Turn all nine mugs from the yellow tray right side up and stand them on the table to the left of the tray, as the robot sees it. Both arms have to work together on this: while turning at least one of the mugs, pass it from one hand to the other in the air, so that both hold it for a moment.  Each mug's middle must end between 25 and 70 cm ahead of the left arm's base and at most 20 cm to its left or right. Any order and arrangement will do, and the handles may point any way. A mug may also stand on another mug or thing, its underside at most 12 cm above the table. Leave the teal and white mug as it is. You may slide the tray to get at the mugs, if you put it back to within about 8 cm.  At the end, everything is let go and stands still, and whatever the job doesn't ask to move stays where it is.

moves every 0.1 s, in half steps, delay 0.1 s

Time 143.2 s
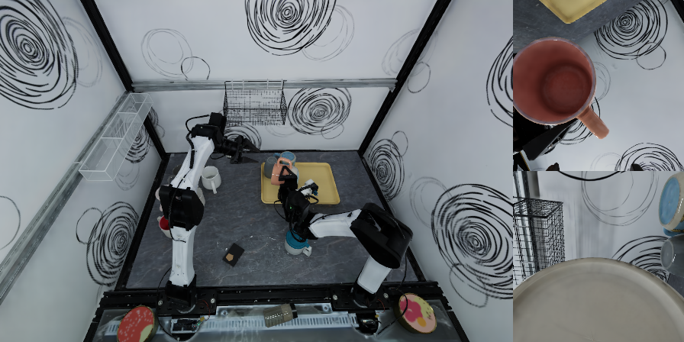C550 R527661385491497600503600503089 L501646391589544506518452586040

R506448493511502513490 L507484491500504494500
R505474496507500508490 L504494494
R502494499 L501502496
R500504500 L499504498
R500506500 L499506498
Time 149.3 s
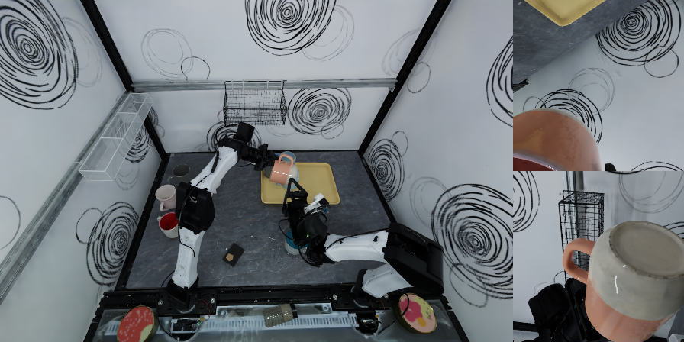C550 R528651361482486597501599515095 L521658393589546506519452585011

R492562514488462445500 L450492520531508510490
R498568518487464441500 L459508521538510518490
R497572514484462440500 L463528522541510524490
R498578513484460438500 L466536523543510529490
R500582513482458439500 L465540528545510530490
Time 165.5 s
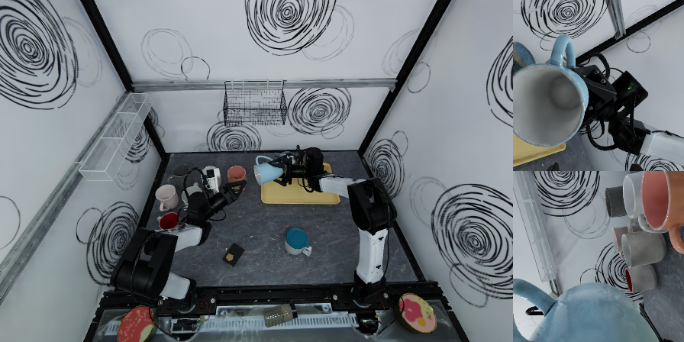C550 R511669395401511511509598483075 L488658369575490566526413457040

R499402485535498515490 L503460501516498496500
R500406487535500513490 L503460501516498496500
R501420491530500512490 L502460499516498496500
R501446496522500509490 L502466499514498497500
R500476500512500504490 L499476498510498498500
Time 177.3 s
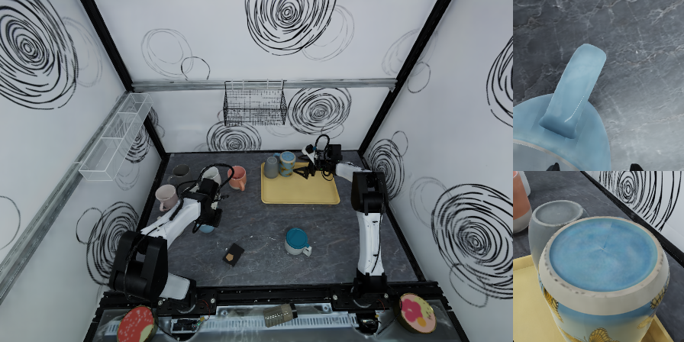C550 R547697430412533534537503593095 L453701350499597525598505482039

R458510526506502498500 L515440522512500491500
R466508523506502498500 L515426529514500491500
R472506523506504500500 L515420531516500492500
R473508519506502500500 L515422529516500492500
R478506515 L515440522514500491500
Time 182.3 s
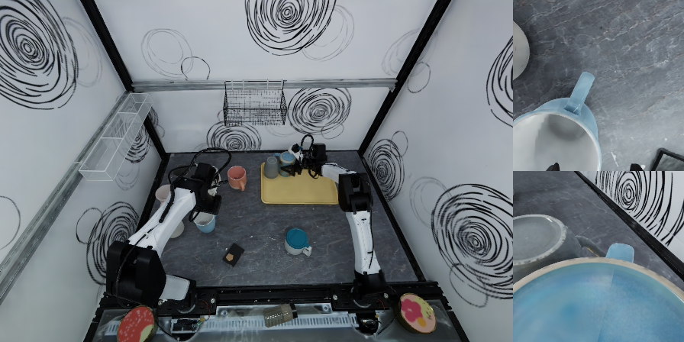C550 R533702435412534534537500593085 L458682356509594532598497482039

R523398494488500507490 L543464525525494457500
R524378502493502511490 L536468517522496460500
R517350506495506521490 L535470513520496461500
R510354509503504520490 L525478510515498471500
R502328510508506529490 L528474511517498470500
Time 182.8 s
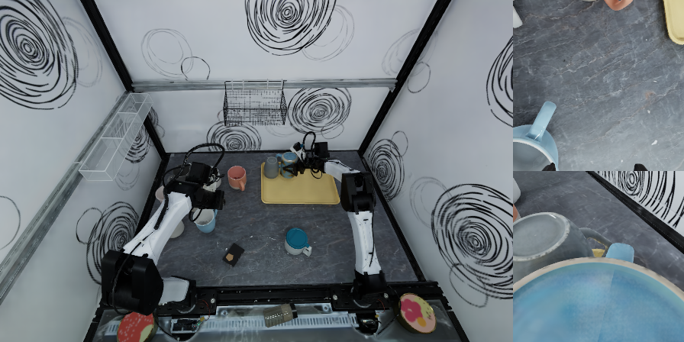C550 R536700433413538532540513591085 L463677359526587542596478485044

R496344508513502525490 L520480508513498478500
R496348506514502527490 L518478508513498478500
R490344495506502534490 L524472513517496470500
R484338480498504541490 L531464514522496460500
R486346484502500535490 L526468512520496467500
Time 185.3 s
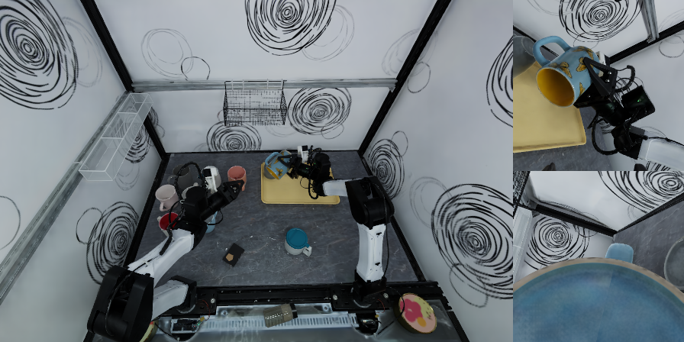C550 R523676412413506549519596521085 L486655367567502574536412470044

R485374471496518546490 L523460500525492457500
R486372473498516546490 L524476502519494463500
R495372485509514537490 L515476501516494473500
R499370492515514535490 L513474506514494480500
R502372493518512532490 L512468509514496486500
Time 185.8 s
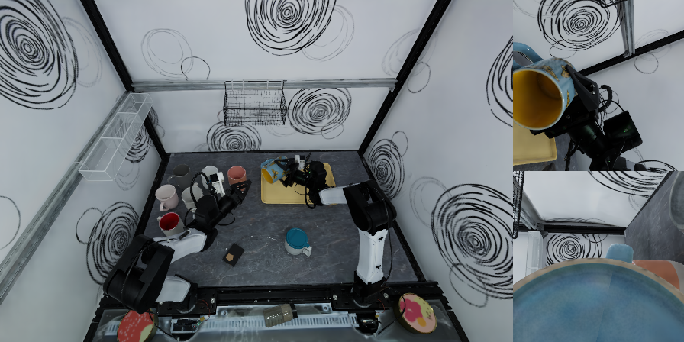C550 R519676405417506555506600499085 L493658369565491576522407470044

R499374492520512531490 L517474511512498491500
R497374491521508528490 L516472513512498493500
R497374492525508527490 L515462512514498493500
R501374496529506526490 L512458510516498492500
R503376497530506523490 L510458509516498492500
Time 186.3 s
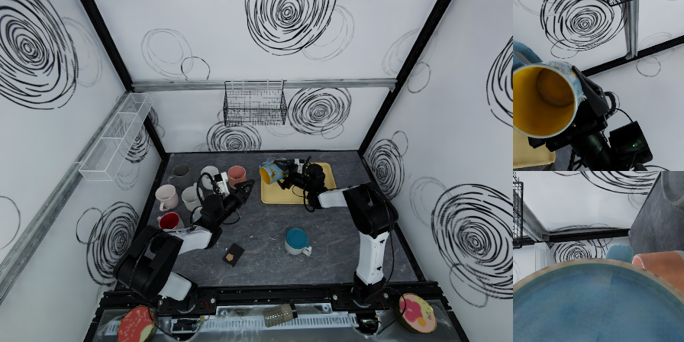C550 R518675403419506558501600490085 L496660371564493576521406473044

R501376496530506523490 L510456509517498494500
R500376494530506523490 L512456510515498495500
R498374494532504522490 L512456509515500495500
R501374497534504522490 L508462505515500495500
R504376501535504521490 L503470501513498495500
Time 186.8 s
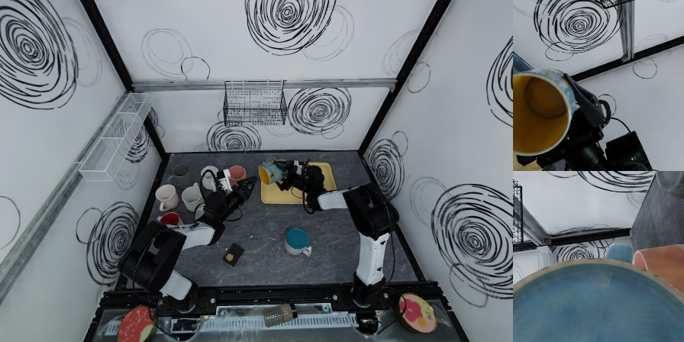C550 R517675401420507559498599486085 L498658374564491576520406471044

R505376502535504519490 L501472497511498496500
R505376502537504519490 L501466497513498495500
R503374503537504519490 L501466496513500495500
R503382501537502519490 L499466496513500495500
R501406502531502514490 L499470498511500496500
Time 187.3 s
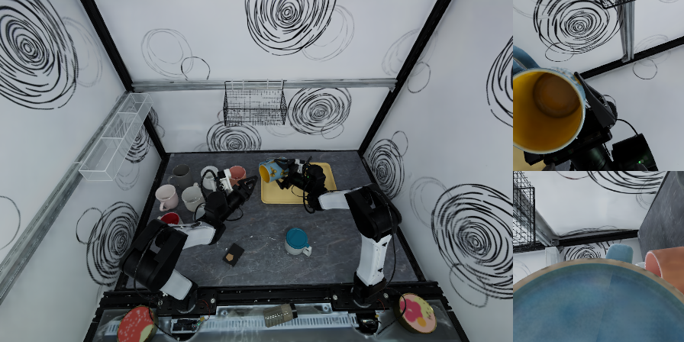C550 R518670401420502561495599490085 L498658374564490576520406471044

R499434504523500511490 L499478498508500499500
R499462504515500507490 L499486498
R499480503508500504490 L499494498
R501494502 L499496498
L499496498
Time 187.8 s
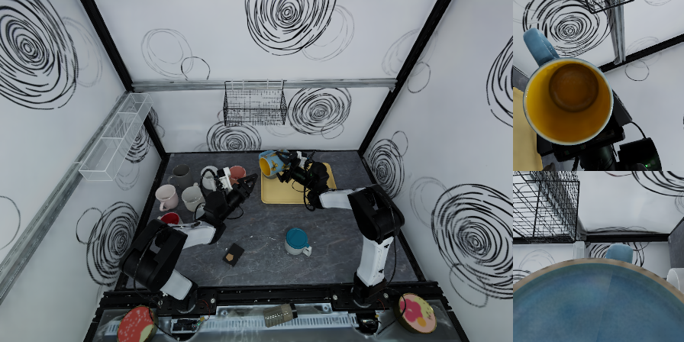C550 R517659402421490560489599502085 L498655374564486576519407467044

R501504502
R501506502
R501506502
R501506502 L500506500
R501506502 L500506500
R501506502 L500506500
R501506502 L500504500
R501506502 L500504500
R501506502 L500504500
R498506501 L500506500
R498506501 L500506500
R500506500 L500504500
R500506500 L500504500
R500506500
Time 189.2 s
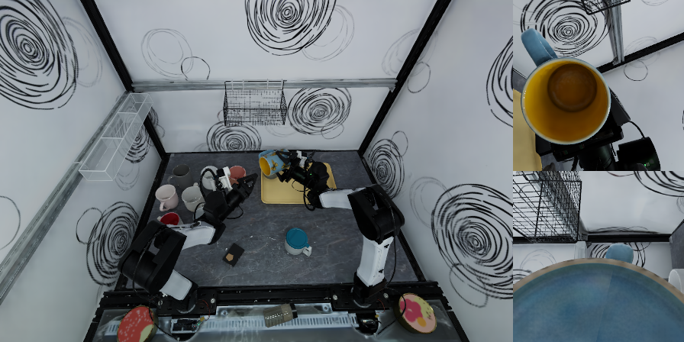C550 R517659402421490560489599502085 L498654374564486576519408466044

R500506500
R500504500
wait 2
L507498512499498498500
L515496522
L534492545
L549496563
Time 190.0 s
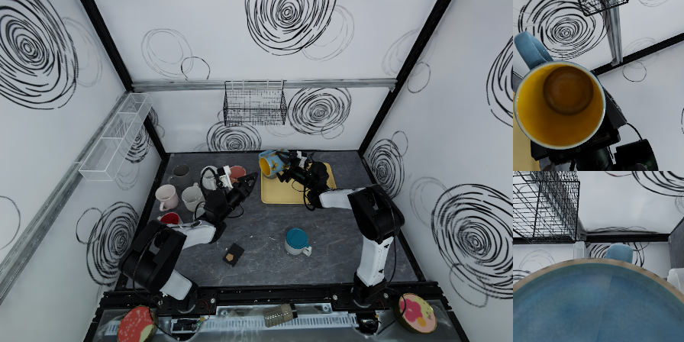C550 R517659402421490560489599501085 L500652376563484576518408465044

L545506558496498499500
L545508558494498500500
L548506561494498502500
L540508551
L538510546
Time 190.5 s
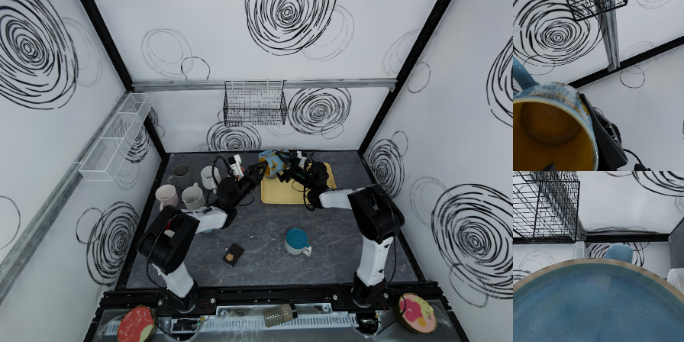C550 R517659402421490560489599501085 L509649386563482575517408464044

L535514543494498502500
L532512540
L524512532498498501500
L513518519
L509518514
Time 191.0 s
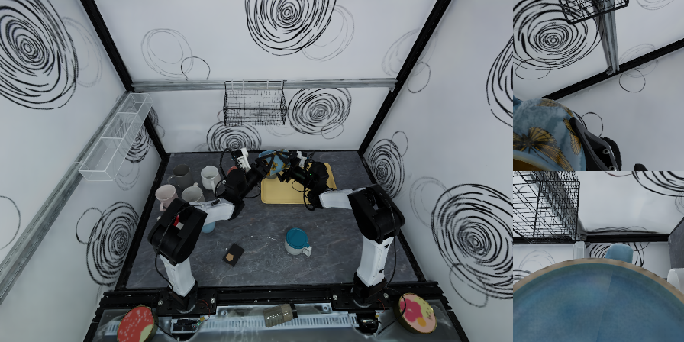C550 R517659402421490560489599501085 L514647392563482575517408464044

L508518510496500501460
L507516508498500501460
L507512508498500501478
R497506499492498503490 L506500504504502499491
R497506499492498503490 L506500504504502499491
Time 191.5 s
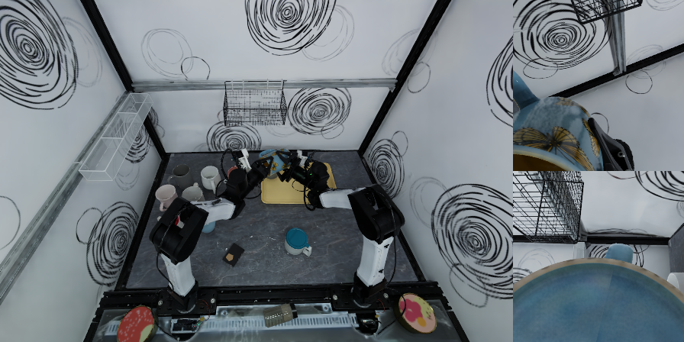C550 R518659402421489561491599505085 L514649393563485577518407467010

R497506497492498503490 L505500502504500499491
R494504496495498504490
R493504494495496504490
R493502494495496504514
R493502494493496505511
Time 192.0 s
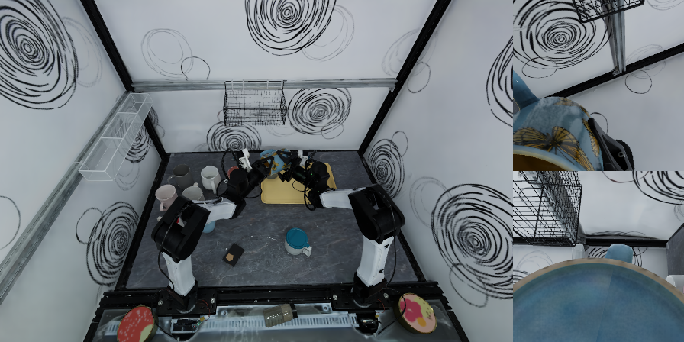C550 R519659403422490562491599505085 L515650394563485576517407467010

R494502496493498505510 L502496499
R497502497 L497488499
R497502497509500495500 L497488499
R499502498510500492500 L497488499
R505500496511500494500 L497490499
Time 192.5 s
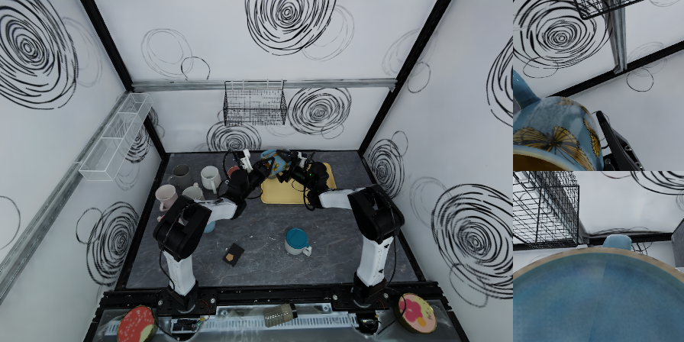C550 R518659402422490561486599498095 L516651394563484576519408466010

R506500493511500494500 L497490499
R527500475509498497500 L497490499
R546500458510496498500 L496490499
R567504446508498497500 L495490498
R581502447505500496500 L492486496
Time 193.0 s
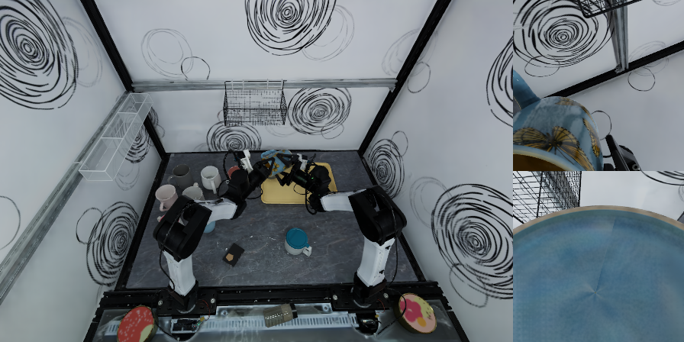C550 R520660395418488556487599502095 L516651394563486576519408467010

R579504458 L492484495
R572522465503504486500 L479482484503502497491
R567544467502504476500 L466482472
R551556483506504464500 L456488461503504501491
R537558501509506454500 L448488457501506504491
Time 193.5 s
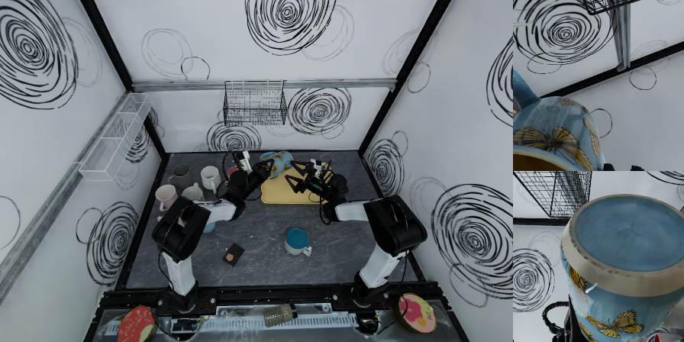C550 R532659387418488556491599508095 L514653392564487576519407468010

R520562518510504445500 L450494461497508516491
R514564527508504440500 L455506463493512528491
R514556533508506440500 L464516471487514541491
R515556531508506440500 L468528478481514547491
R517560530507506438500 L469538484477514553491
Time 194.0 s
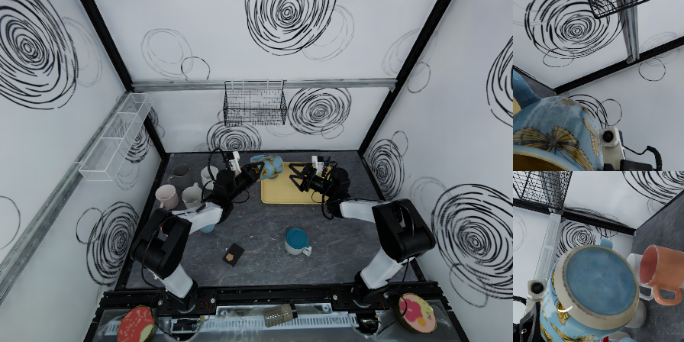C550 R532662389416504555520595523095 L504652387567501574531409473009

R518564532504506435500 L468534488476514556491
R518564532506508434500 L464524488478514555491
R521564528505508432500 L460520485478514555491
R522568524503508433500 L462520482475516554491
R519570523502506431500 L460524478473516555491
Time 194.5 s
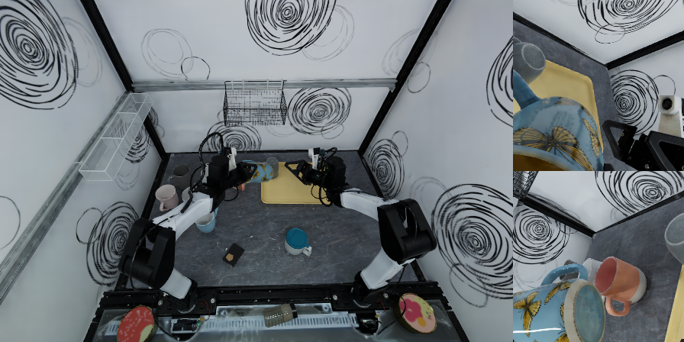C550 R532665396422524558550580534095 L497656388565533569557420484009

R519570523502506431500 L458530477471516555491
R521576522500504430500 L458540477469516556491
R523584521500506430500 L455552480464514558491
R525590521497506429500 L452564479460512559491
R526590518497506429500 L447566477458510560491
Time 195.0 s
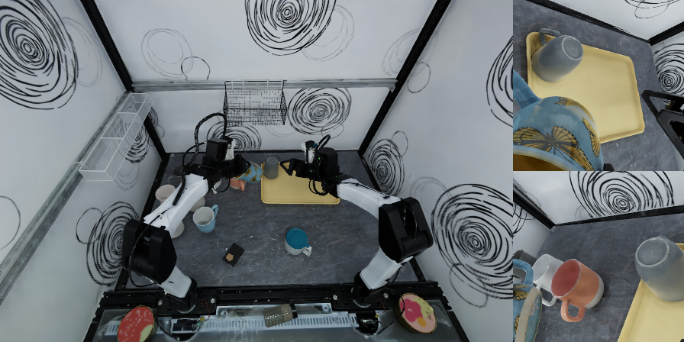C550 R531667401434540563573554542095 L491654388555558560578439488009

R527582520497506429500 L443562472457510558492
R527578520500504430500 L442558470457510558491
R526576518500504430500 L439556467457510558491
R525574516499504432500 L438556463456508559492
R523572515497504435500 L436556459454508561492
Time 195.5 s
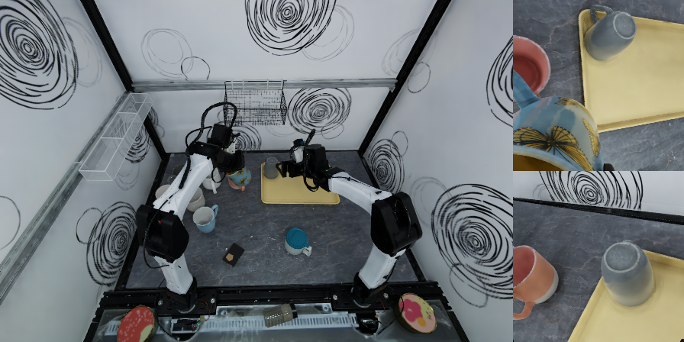C550 R528671405449553568585523547095 L484657390535580548593464492009

R516574520496504444500 L447556466458508554492
R511578524494504453500 L456558473461508546492
R508588529489504464500 L472580481473508531492
R510592533485504471500 L485600488482506520492
R516576522485506478500 L489588483483506513491
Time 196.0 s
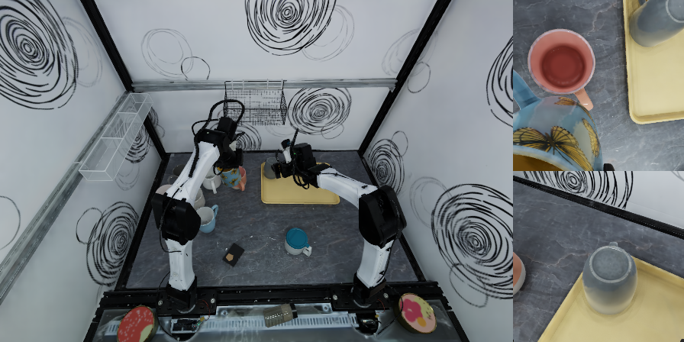C550 R524677411459559570587504549095 L478665392519591538598483493009

R522562509487506481500 L488582479486504509492
R523548500488506485500 L486574480492504507492
R523542500489504487500 L483588472490502508492
R522542501489504487500 L479588465488502507491
R521542499487504488500 L479570472491502505491
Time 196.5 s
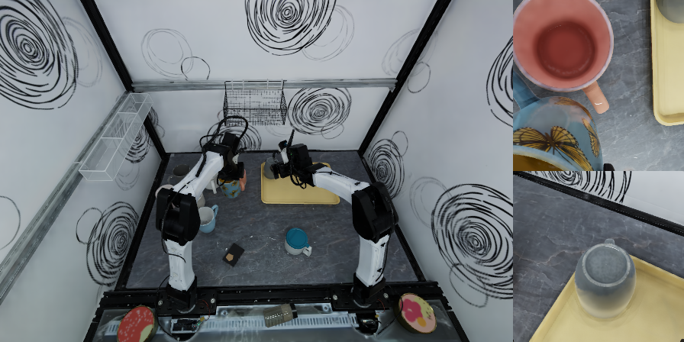C550 R524680413460560570588502548095 L478684390517593531599485493009

R521542499487504488500 L480552475493502505491
R523544498487504488500 L485538476495502504492
R523546498487504488500 L482532475493502505491
R522544496487504488500 L482532468491502505491
R519532495490504491500 L479528467489500506491
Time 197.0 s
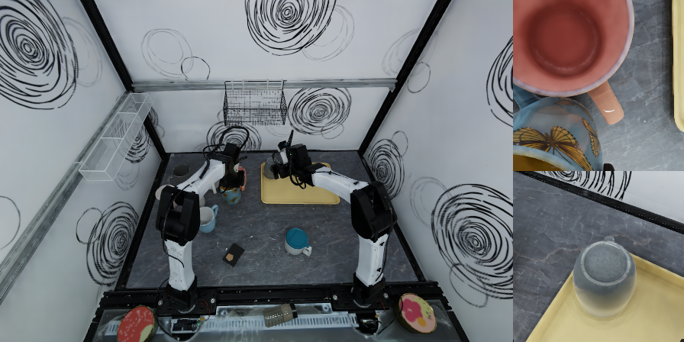C550 R524683413462562568588501548095 L478692390517593532599485492009

R513514495493504494500 L479526465489500506492
R508502499 L479524465489500506492
R504498501 L479524465488500507491
L479522465488500507491
L479526465486500507492
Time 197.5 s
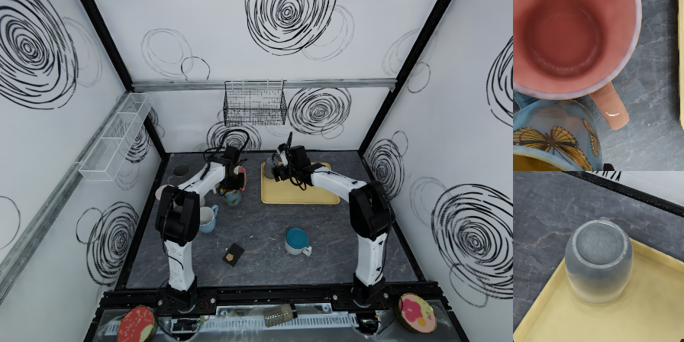C550 R526686412465566566588499547095 L478695390517593533599485492009

L480532463486500507491
L479532461484500508491
L479530461483500506491
L479532461481500507492
L479532461481500507491
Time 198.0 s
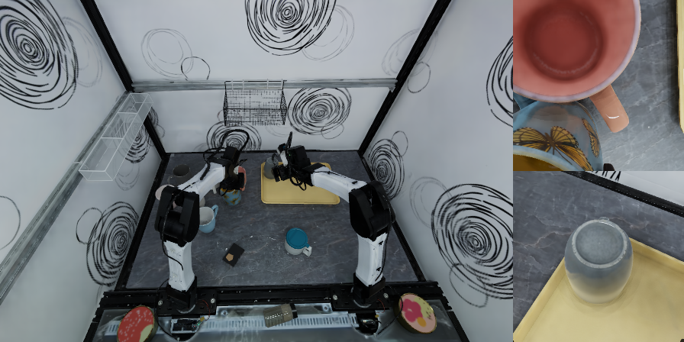C550 R526686412465566566588499547095 L478695390517592534598485492009

L479532461481500507492
L479530461481500507492
L479530461483500506491
L480530463483500506491
L481530464481500507492
L484530468481498507492
L485528469483498506492
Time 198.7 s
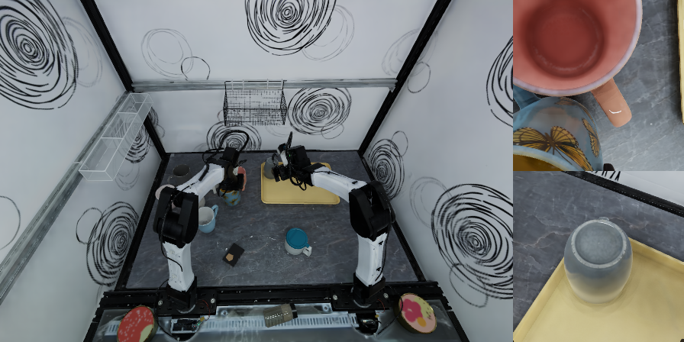C550 R526686412465566566588499547095 L477695390517592534598485490009

L486528469483498506491
L486528469483498506492
R495502510501498502500 L491522480489498504531
R489506521503498503500 L495514491494498502531
R479524542 L500506500498498501523
R468542559 L512486521509500497500
R474542546 L516484522511500494500
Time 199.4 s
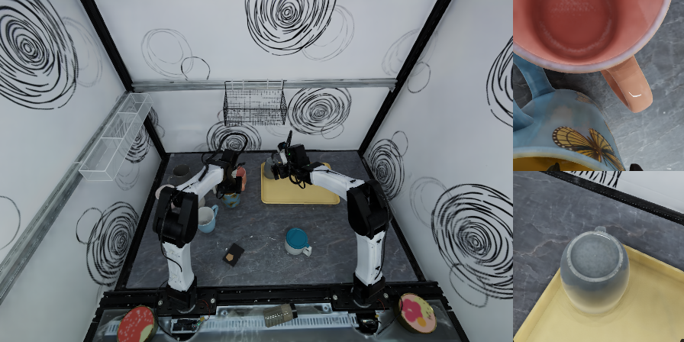C550 R524687418465565568589499546095 L475697387515594530599487492039

R473548544 L515474518507500495500
R472546546 L514464514505500496500
R472534546 L514460514505502496500
R476538539 L515440518509502497500
R481534528 L517426524511500496500
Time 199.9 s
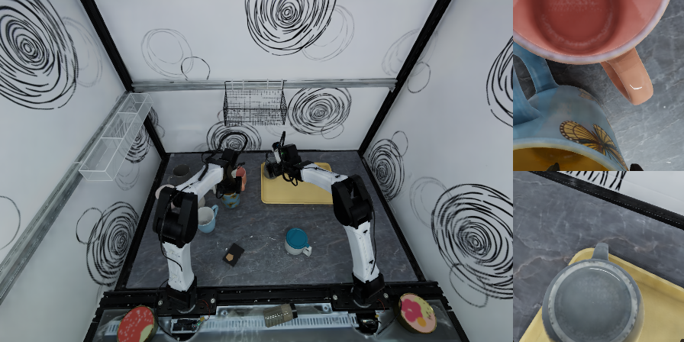C550 R520697426465565567589500546095 L474696385514595527599487492039

R481526528 L519416527513500495500
R483526523 L519418529513500495500
R488522515 L517436524513502495500
R490522512 L516448520511502496500
R490520512 L516452520511502496500
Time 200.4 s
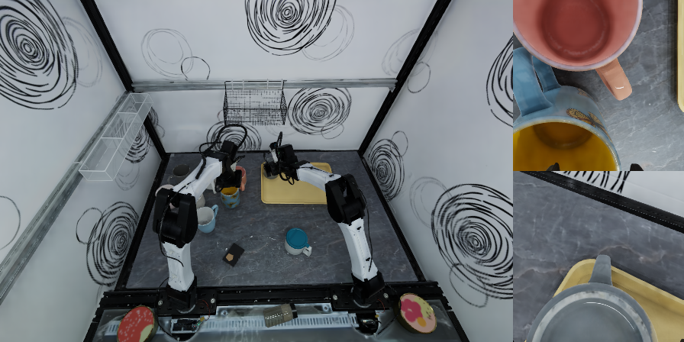C550 R517700430465564568589500546095 L475688386514595528599487492039

R490520512 L518446525513500495500
R491524510 L519446529515502495500
R492526507 L519450529515502495500
R492528507 L519454527513502495500
R493526505 L519460527513502495500
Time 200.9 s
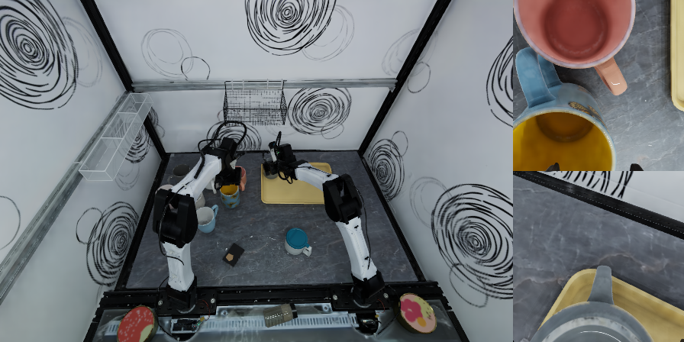C550 R516701433464563569589500546095 L475683387515595529599487492039

R494524502 L519464527513502495500
R494522502 L518472525513502495500
R496520499 L518474525513502495500
R497520497 L518474525513502495500
R498520494493498498500 L518474525513502495500
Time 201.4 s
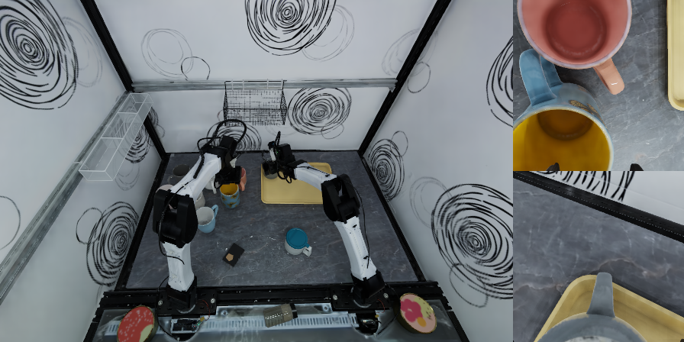C550 R515701434464563569589500546095 L475682387515594529599487492039

R498522494493498498500 L517476524511502496500
R498520494495498498500 L516484520509500495500
R498520494 L512492515505500496500
R499516496 L507500508
R499510496 L506502504
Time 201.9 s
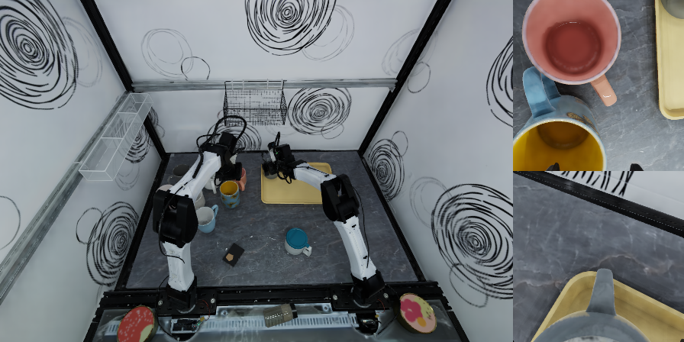C550 R516703434465565568589500546095 L476679390516593534599486491039

R499504498 L504500501
L504498501
hold
hold
hold
R497498499500498500460
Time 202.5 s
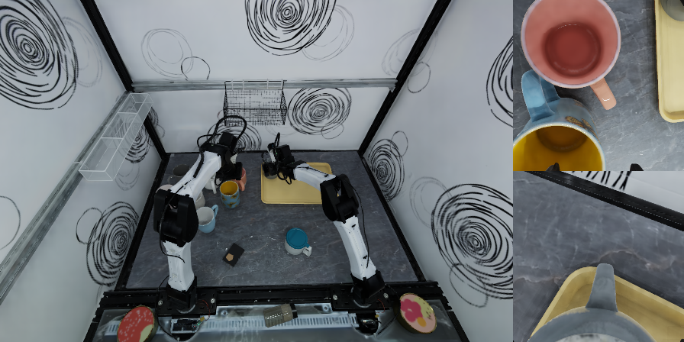C550 R516704434465565567589500547095 L476679391516593534599486492039

R498498501500500500460
R498498501500500500460
R500498500500500500460
R500498500500500500460
R500498500500500500460
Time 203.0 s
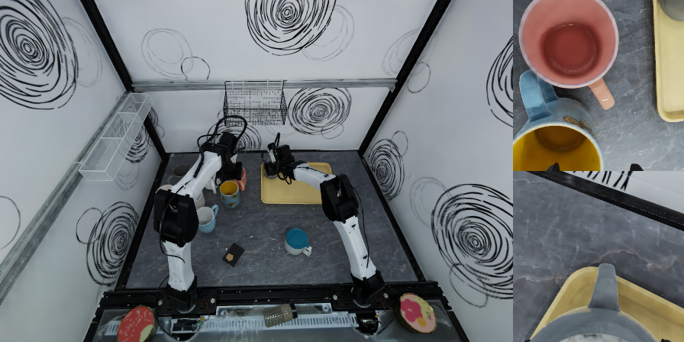C550 R515704434464565567588500547073 L476679391517593534599486491039

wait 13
R501498497 L503496503503500497500
R502498495497500499490 L507494508507500495500
R504482492496500499490 L517480517517502483500
R503466490493500498490 L528468524526502473500
R496438484490500512490 L529458509532502465505
R487412481488502526490 L525438497535500457505
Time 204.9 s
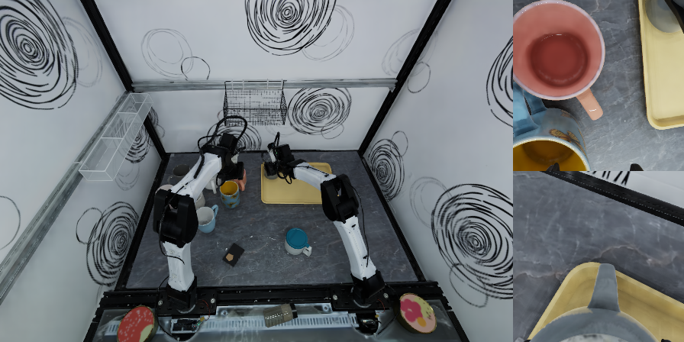C550 R516704432465569564588501547073 L480680392525589538597478489042

R484410487493502528490 L519434499534500464500
R484398480490504538490 L516430498534500464500
R484386474487506547490 L512440493531500463500
R486376467484506555490 L509450478530500459500
R489366464485508559490 L510442475533500456500
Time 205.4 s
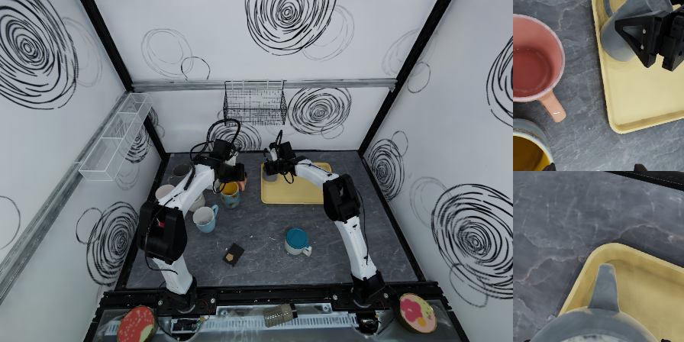C550 R514701427456572553588522542073 L483673387542576549590460485044

R491362463486508561490 L511430479538500452500
R489364464487508562490 L514424480540500451500
R486368462485508565490 L514422480542500451500
R484370463487506564490 L513422478542500451500
R481366466488506566490 L513420476543500450500
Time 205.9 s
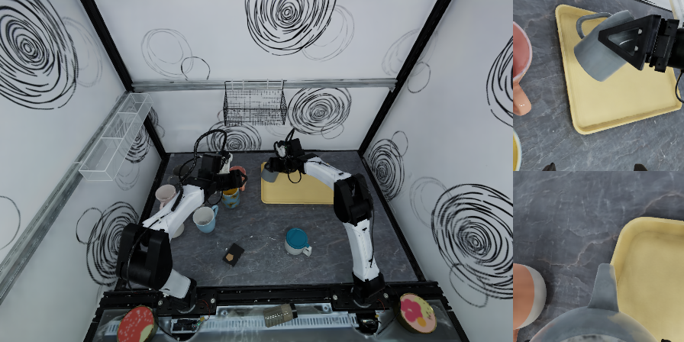C550 R516692418441568544581553527073 L485667380558555560577440479044

R482360468491506567490 L510416475543500450500
R482356468492504567490 L509412473545500449500
R483354466493504569490 L506410470547500449500
R485354465495502568490 L505408466547500449500
R486354462495502568490 L503406461549500448500
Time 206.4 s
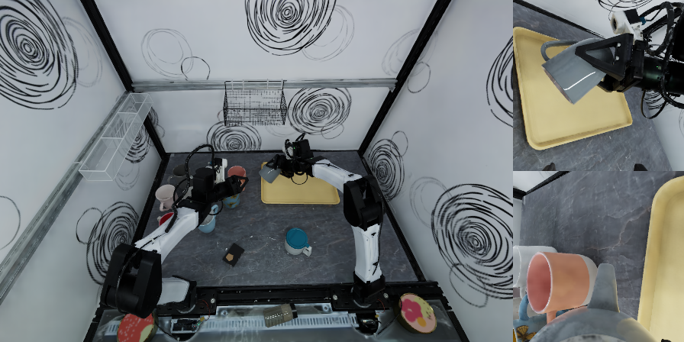C550 R515684412427557539564576510073 L487662374568530568561427471044

R487356460494502566490 L503406456550500450500
R489358459494502566490 L502408452550500450500
R492362456495500562490 L505424449543500454500
R496368455494500560490 L501438451539498456500
R498376454497500556490 L505462466526498467500
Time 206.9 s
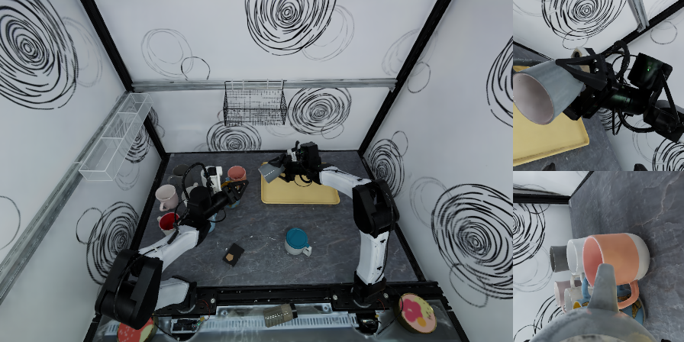C550 R515675403415539536537592488073 L490656366572498570539418457044

R499384458500500551490 L508480482516496475500
R497390463504498545490 L509492495511496483500
R498396471507498538490 L509492501509494488500
R499402473512498532490 L507486506510494492500
R499408475514498527490 L505480507511494494500
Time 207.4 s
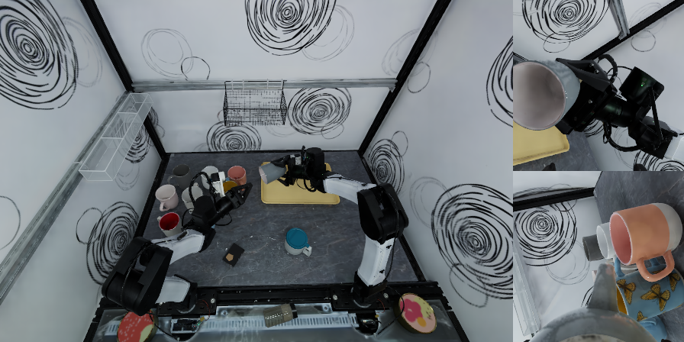C550 R515671398411528535520595474073 L493658365572491569532416457044

R500412477517496524490 L503474509512496493500
R500416477518496521490 L504468511513496495500
R501420478518496519490 L506464511515496495500
R501422478520496518490 L505462509515496495500
R499420481521496518490 L503466509513496495500
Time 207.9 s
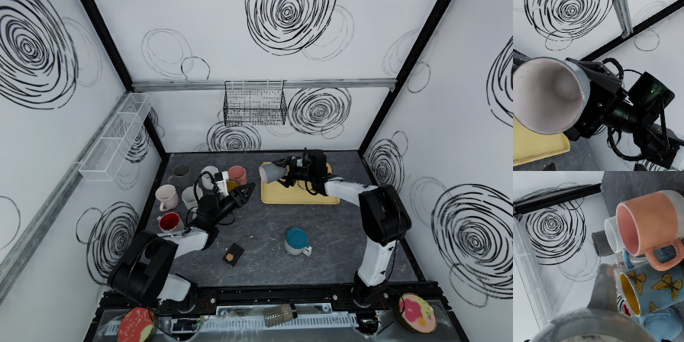C550 R516670396410524535513594468073 L496659367572492569531415458044

R498422482523496515490 L498466507513496495500
R498422484524496514490 L497468503513496495500
R499422485524496514490 L496472499513496495500
R501422485526496512490 L496472499513496495500
R501424485526496512490 L494472500513496495500
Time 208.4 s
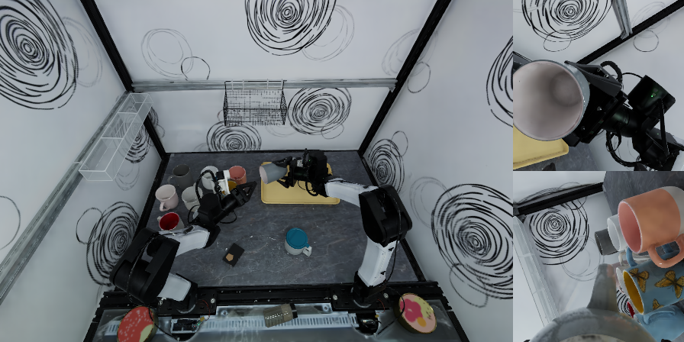C550 R516669395409523536511594467073 L497658368572492569531415458044

R500428487525496510490 L494470500513496495500
R498444494521496510490 L494472500511496496500
R498470501513498506490 L496480499509498497500
R499494504 L497486499506498498500
R499504504 L499492498
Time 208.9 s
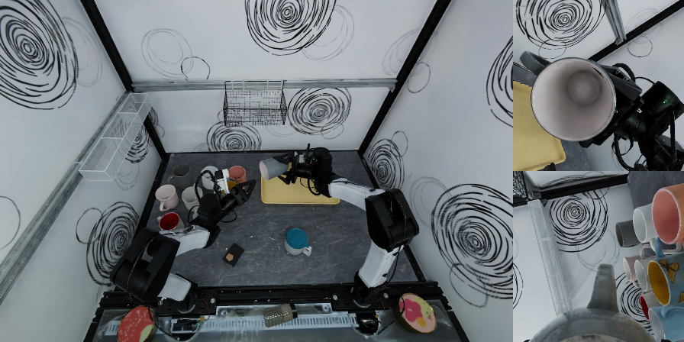C550 R516659393407514535507597478073 L496655368570487570530416455044

R499508504
R499510504
R499510504
R501510504
R501510504
R501510504
R499510504
R499510504
R499510504
R501510504
